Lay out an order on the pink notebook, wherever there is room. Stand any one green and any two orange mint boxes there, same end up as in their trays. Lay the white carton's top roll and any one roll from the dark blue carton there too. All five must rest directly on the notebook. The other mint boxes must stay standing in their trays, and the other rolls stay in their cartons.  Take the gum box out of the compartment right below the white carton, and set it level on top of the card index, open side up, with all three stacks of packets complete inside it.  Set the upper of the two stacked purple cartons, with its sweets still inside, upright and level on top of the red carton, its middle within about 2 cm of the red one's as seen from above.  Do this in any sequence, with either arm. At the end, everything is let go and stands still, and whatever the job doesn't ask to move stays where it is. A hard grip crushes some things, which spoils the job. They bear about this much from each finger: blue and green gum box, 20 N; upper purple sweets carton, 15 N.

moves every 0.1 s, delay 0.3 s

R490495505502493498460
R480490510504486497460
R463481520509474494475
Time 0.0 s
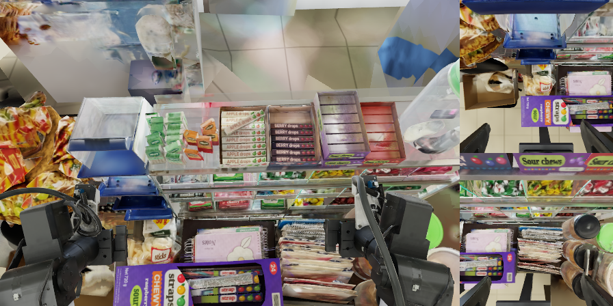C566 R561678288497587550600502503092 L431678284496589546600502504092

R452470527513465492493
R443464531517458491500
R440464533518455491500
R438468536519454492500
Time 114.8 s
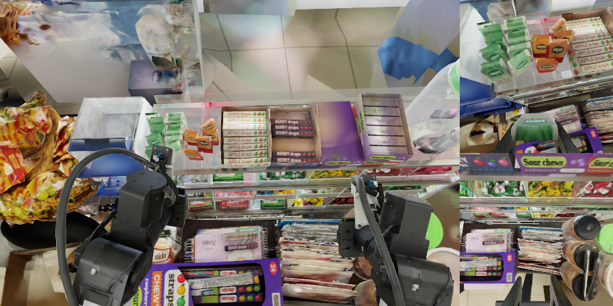C566 R561678288496586550600502504027 L470667306510570571599501485037

L503536488501496499500
L500528490500497500500
L500529490500497500500
L501530491502496500500
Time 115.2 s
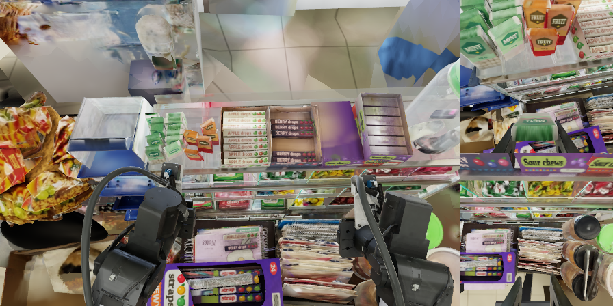C566 R561678288496586550600502504027 L471678303508570571599501488037

L503537488501496500500
L500528490501496500500
L500528491501496500500
L501530491502496499500
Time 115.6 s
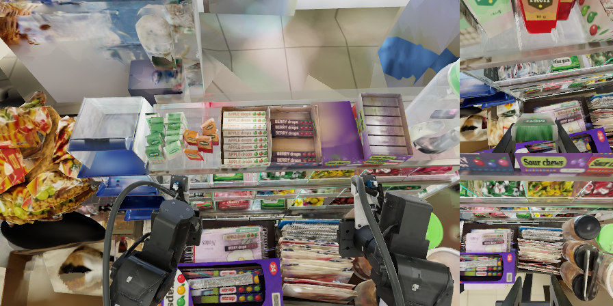C566 R561678288496586550600502504027 L474690301507571571599501489037

L502538489501496499500
L499529490500496500500
L499529491500496500500
L501530493502496499500
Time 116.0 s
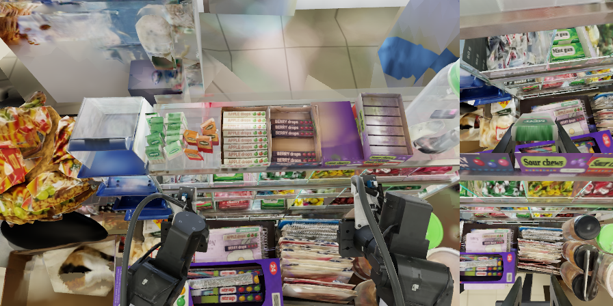C566 R561678288496586550600502504027 L476701300505570571600501492037

L502540490501496500500
L499530491500497501500
L498532493500497501500
L499536496500496501500
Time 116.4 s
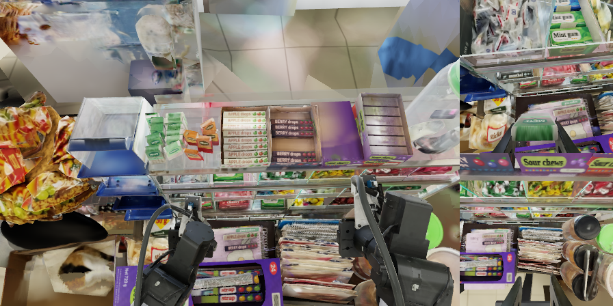C566 R561678288496586550600502504027 L478710298505570571600500494037

L499546493498497502500
L497550493497497502500
L495548494498498501500
L495542494498498502500
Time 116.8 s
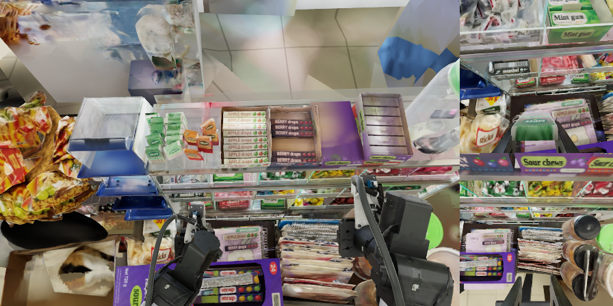C566 R561678288496586550600502504027 L480722297503569573600499496037

L494543494497499502500
L495542495
L493533494498499502500
L492531493497499503500
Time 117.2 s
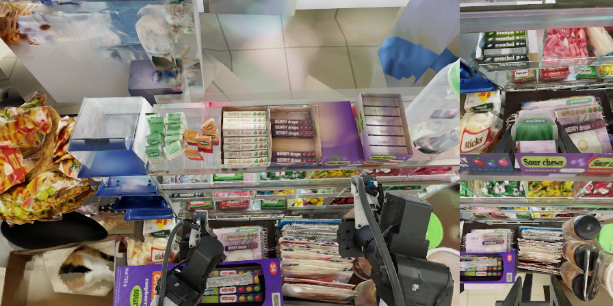C566 R561678288496586550600502504027 L480735297503568573600499497037

L494527496
L494529496
L492528494498499502500
L492523495
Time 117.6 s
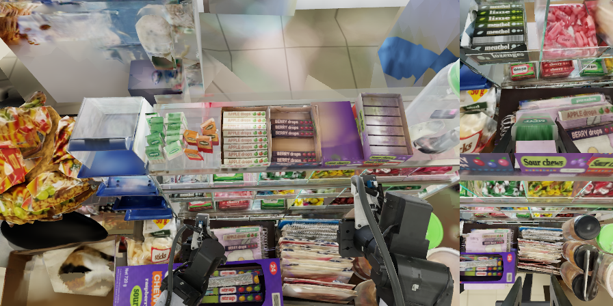C566 R561678288496586550600502504027 L480743297503569573600499497037

L492519494
L492515494498499502500
L492514495
L493513496
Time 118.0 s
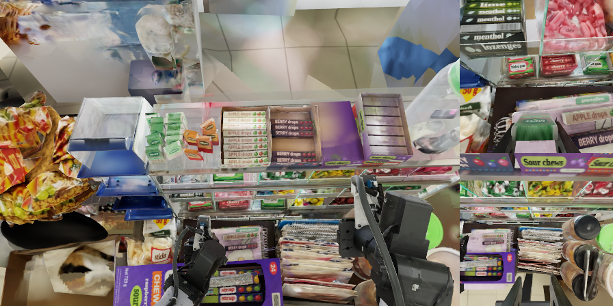C566 R561678288496586550600502504027 L480750297503569573600499497037

L492514495
L492514495
L492512495
L492509494
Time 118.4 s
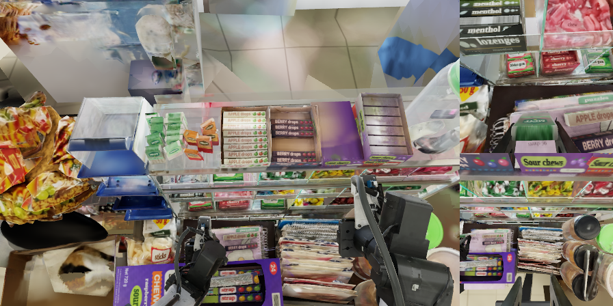C566 R561678288496586550600502504027 L480753298503569573600499497037

L492506494
L492505495
L493505495
L493505495
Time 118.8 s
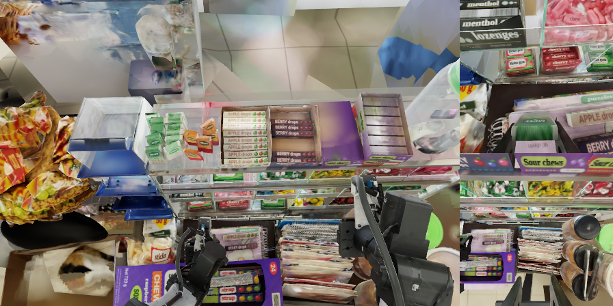C566 R561678288496586550600502504027 L480755297502569572600500497037

L494504496
L496502498
L497500500
L498500501
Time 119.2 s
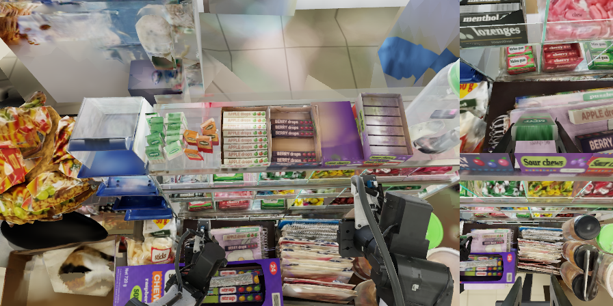C566 R561678288496586550600502504027 L479756296502570572600500497037

hold
hold
hold
hold
